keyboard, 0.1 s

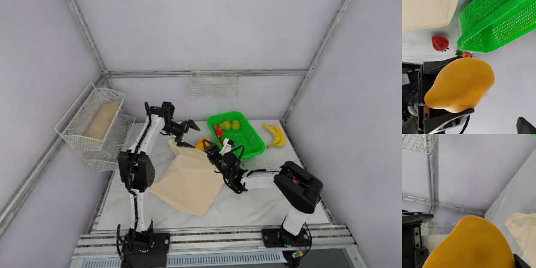R 28 654 503, -53 2 85, 24 96 12, 65. L -25 613 513, 83 56 -3, 28 -36 89, 88. Camera 860, 0 75 66, 100 0 0

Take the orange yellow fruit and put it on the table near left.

R> x5 L> d4 f2 i2 e1 j2
